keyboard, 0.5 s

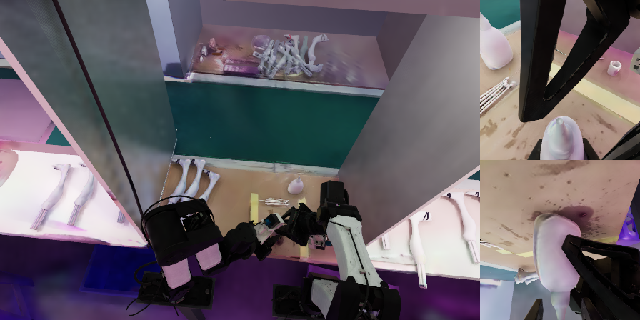R 138 814 332, -63 74 25, -39 -2 -92, 33. L 135 863 330, 79 39 46, 50 0 -86, 29. Camera 902, 2 82 57, 100 -3 0

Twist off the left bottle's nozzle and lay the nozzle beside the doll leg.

R> a1 f1 x1 L> x29
